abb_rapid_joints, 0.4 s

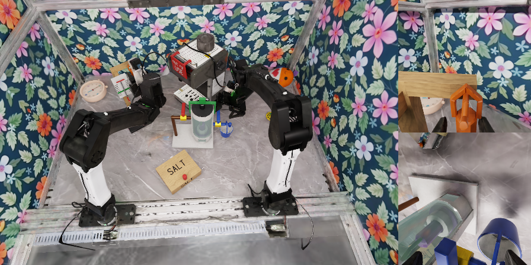R joints 12 107 91 -65 -25 20, 358 -156 136, 1 44 -90, -9 -89 -44, 73. L joints -31 106 67 39 -67 -1, 480 197 263, 81 58 0, 58 -81 -1, 29. Camera -188 -35 875, 53 -2 -85, -5 -100 -1
T_ROB_R: MoveAbsJ [11.9,107.0,90.6,-65.3,-25.4,19.8], vmax, fine, tool0;
T_ROB_R: g_MoveTo 73.2;
T_ROB_L: MoveAbsJ [-31.2,106.3,67.4,38.6,-66.9,-1.5], vmax, fine, tool0;
T_ROB_L: g_MoveTo 28.9;

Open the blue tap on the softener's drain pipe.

T_ROB_R: MoveAbsJ [11.9,108.0,91.0,-63.9,-23.3,19.1], vmax, fine, tool0;
T_ROB_R: g_MoveTo 74.2;
T_ROB_L: g_MoveTo 30.2;
